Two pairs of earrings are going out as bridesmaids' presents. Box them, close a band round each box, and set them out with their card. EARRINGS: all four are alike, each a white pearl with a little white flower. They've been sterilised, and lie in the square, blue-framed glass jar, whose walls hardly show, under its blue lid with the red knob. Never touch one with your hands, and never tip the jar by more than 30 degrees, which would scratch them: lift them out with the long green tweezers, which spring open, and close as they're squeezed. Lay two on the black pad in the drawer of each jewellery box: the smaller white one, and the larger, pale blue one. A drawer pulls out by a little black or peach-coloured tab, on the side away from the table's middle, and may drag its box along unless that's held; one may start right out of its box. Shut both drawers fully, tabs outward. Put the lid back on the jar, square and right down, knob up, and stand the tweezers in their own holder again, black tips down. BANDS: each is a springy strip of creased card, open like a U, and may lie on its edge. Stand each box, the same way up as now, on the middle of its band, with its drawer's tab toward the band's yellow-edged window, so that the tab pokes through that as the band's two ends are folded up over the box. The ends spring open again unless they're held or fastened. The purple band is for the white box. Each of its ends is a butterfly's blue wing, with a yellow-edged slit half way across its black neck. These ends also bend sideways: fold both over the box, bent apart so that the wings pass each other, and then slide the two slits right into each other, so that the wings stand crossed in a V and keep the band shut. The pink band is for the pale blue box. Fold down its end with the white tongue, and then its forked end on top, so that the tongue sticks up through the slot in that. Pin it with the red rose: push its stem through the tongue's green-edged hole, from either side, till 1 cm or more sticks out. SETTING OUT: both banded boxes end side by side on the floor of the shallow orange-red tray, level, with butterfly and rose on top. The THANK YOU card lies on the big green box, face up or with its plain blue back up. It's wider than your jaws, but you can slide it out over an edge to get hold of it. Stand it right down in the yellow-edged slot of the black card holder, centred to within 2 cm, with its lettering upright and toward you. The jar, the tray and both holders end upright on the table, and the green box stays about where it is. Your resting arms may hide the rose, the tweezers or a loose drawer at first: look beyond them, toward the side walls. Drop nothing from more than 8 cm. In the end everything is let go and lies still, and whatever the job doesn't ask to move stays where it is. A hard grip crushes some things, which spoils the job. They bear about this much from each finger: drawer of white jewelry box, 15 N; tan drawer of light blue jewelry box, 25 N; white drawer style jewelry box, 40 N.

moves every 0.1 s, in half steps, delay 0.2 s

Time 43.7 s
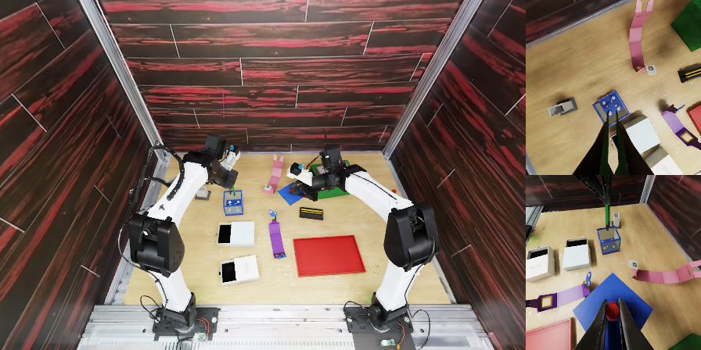C550 R523680382421560516519499598018 L468676390522588542589499455017

R490494491497494505490 L499496504
R492494492497494505490 L497496503
R492494492497494505490 L497496503
R492494492497494505490 L499496502
R490494491497494505490 L499496504
R492494492497494505490 L497496503
R492494492497494505490 L499496502
R492494492497494505490 L499496502
R490494491497494505490 L499496502
R490494491497494505490 L499496502
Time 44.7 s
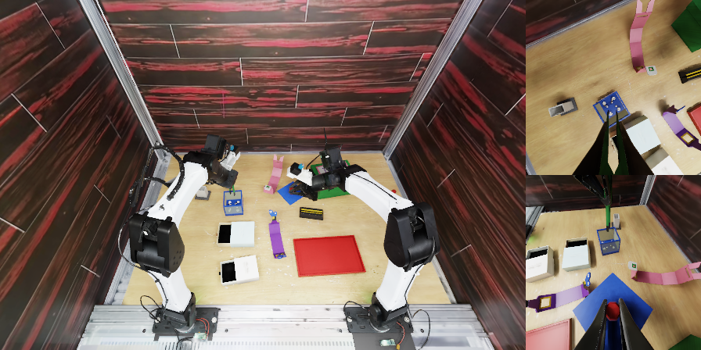C550 R523680382421559516519498598018 L468676391522588542589499455017

R492496492497496505490 L499496502
R493496494497496505490 L499494502
R495496495497496503490 L499490502
R495496495497496503490 L499486502
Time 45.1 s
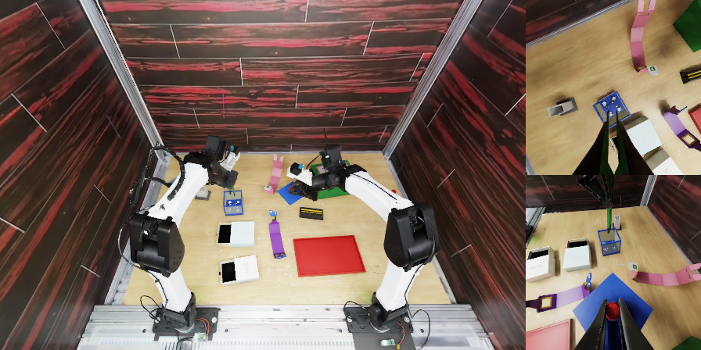C550 R522680382420558516518499598018 L468677391521588542590500456017

R493498494 L500486500
R493498494497496503490 L501488498
R495498495497498503490 L501488498
R495498495497498503490 L501488498
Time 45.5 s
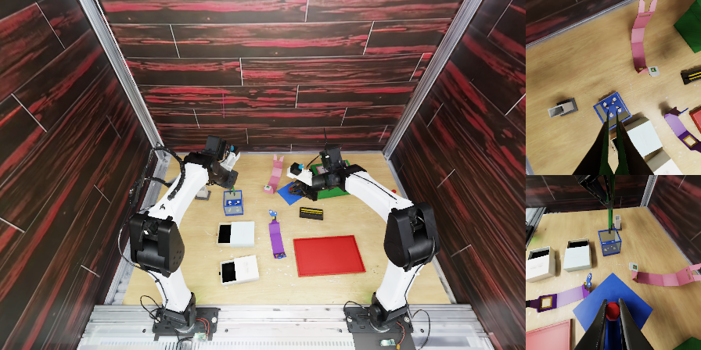C550 R522680381420558515518499598018 L468677391521588543590500456017

R495498495497498503490 L499488498
R495498495497498503490 L501488498
R495498495 L501488498
R495498495 L501488498
R497498497 L501488498
L501488498
L501490498
L501492498
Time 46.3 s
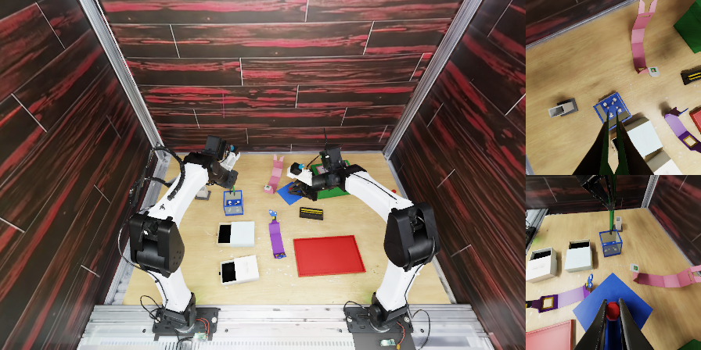C550 R522679381419557514517499599018 L468676391521587544590500456017

hold
hold
hold
hold
